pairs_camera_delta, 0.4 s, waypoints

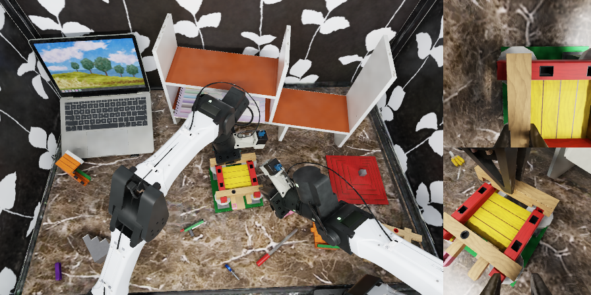R 123 108 738, -52 -18 84, 74 -58 34, 31. L 30 32 791, 23 46 86, 16 85 -50, 18. Camera 818, 1 -49 -87

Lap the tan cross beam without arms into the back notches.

R: position x=-1 y=+1 z=+0 rotation rx=+0.7 ry=+0.1 rz=-0.2 grip=+1 | L: position x=+3 y=+0 z=+5 rotation rx=+0.3 ry=+0.7 rz=-0.1 grip=-15
